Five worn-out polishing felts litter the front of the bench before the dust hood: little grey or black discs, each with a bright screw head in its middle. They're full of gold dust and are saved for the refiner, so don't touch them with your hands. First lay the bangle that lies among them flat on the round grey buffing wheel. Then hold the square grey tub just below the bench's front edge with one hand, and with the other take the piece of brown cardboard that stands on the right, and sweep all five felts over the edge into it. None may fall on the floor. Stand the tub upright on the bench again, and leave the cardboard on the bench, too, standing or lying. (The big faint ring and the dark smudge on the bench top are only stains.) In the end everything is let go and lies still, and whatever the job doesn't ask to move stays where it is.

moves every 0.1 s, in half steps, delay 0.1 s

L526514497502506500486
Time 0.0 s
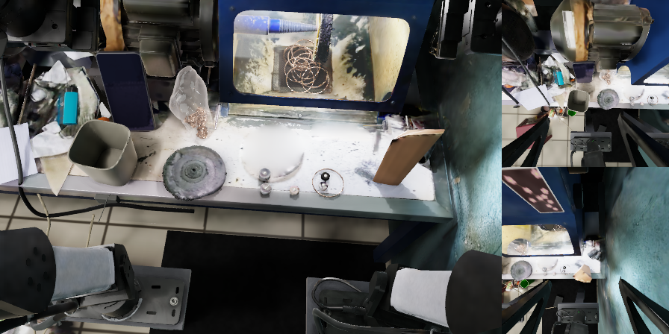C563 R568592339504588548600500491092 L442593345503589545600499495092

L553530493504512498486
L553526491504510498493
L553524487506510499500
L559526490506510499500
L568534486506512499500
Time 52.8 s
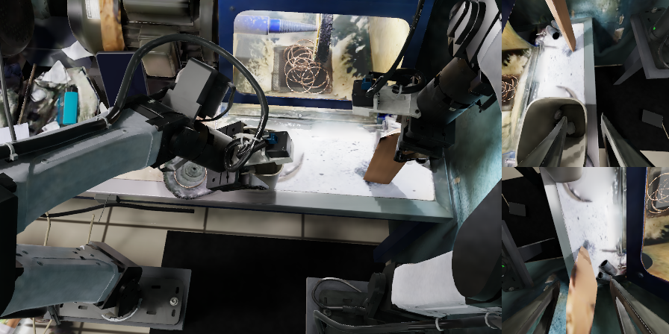C563 R560633331487599511523492597067 L507646323569572504491514401044

R490396475551500489500 L474426496517500490500
R489402469547500488500 L451422489513500493500
R489416465543500490500 L442418494513502495500
R489424465539500492500 L452408501517506492500
R490452475525500494500 L477430508517510492500
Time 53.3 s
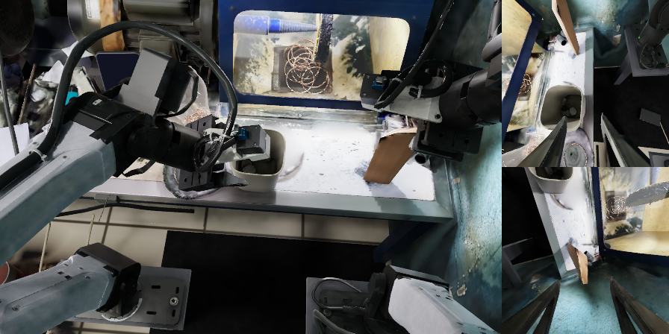C563 R558614326495590544521458588067 L497634319570571509495517402044

R493478487512500497500 L497454512517510492500
R496494496 L507472511513508493500
R498498498 L505476509509506495500
L505478509508504497500
L505478511508504497500
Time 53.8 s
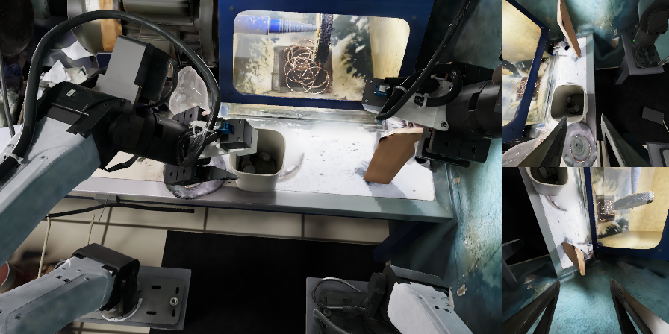C563 R558609323497586551520450584067 L495629320572568510493522403044

L505482509506502497500
L504490504
L502496502
L500498504
hold
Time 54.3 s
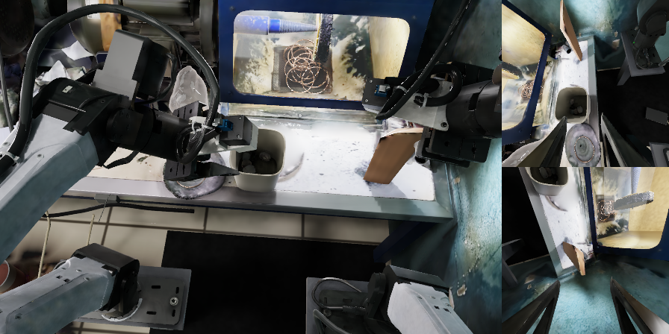C563 R558609323497586551520450584067 L496627320573567511492524403044

hold
hold
hold
hold
hold
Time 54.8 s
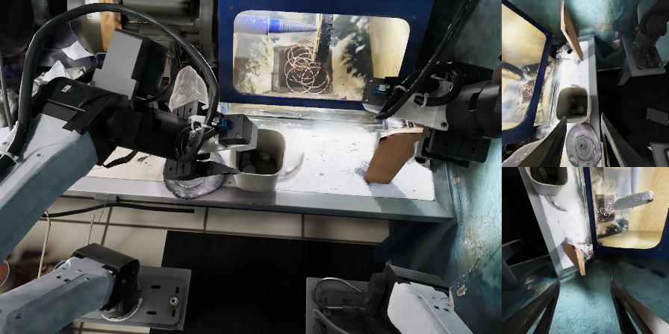C563 R558609323497586551520450584067 L495627321573567511492525403044

hold
hold
hold
hold
hold
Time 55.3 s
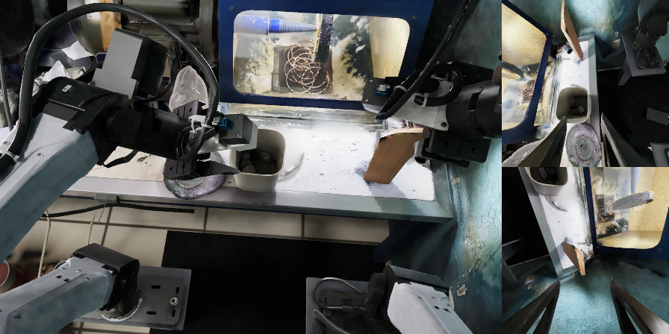C563 R558609323497586552520450584067 L495627321573567511492525403044

hold
hold
hold
hold
hold
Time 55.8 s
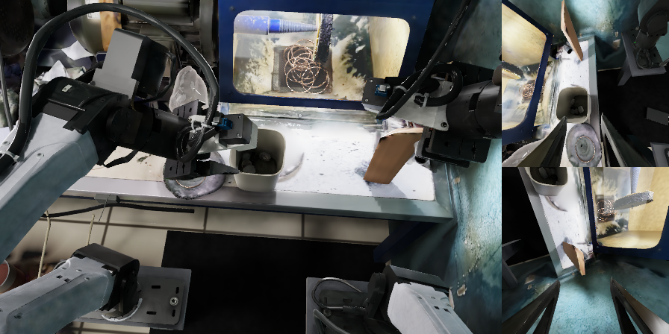C563 R558609323497586552520450584067 L495627321573567511492525403044

done
